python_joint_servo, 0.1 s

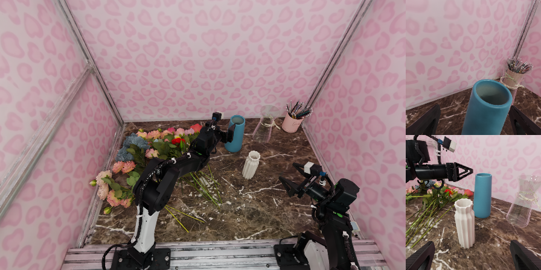R joints -31 43 15 12 -68 -15, 251 -273 205, 78 61 -9, 62 -79 0, 91. L joints -35 119 78 40 0 -7, 501 -45 229, 83 -56 -3, -56 -82 11, 84. Camera -96 71 876, 63 -1 -77, -3 -100 -1
right.servo_j([-0.542, 0.749, 0.268, 0.205, -1.194, -0.263])
right.gripper.move(0.091)
left.servo_j([-0.607, 2.082, 1.356, 0.698, -0.006, -0.115])
left.gripper.move(0.084)

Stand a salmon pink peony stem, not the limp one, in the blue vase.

right.gripper.move(0.092)
left.servo_j([-0.665, 2.005, 1.327, 0.525, -0.160, -0.306])
left.gripper.move(0.080)
